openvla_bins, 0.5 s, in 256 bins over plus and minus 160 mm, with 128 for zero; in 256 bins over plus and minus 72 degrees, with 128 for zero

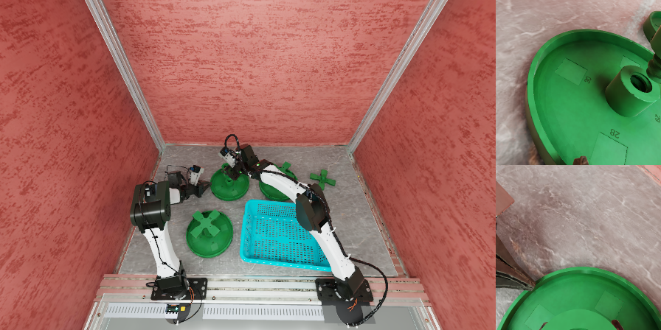R -106 18 957, -71 5 71, 51 -66 55, 40. L -197 96 1009, 72 -18 67, 69 29 -66, 1. Camera 878, 0 -63 -77

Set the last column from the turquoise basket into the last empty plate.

128 129 128 128 128 128 0 128 128 127 129 128 128 5
